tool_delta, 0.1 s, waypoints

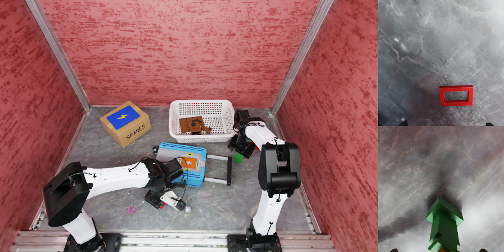R 252 806 512, 5 99 12, 82 2 -58, 57. L -102 828 299, 3 100 2, -53 3 -85, 55. Camera 882, 1 77 64, 100 -1 0

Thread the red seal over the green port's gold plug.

R499501500498500500501 L507498492499500501499
